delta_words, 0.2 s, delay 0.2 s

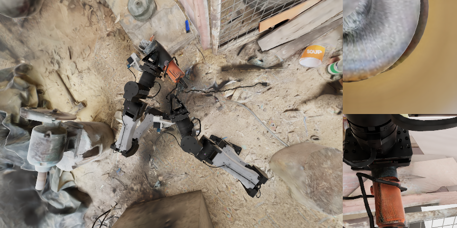R -129 631 50, -36 -8 93, 3 -100 -7, 5. L -188 653 227, 46 -2 89, -5 -100 1, 54. Camera 1118, -21 98 -2, 98 21 0

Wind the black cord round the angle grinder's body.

R right 38 up 104 away 20 tipaway 5 cw 2 tipleft 2 close 5 L left 2 up 30 near 4 tipaway 8 close 41
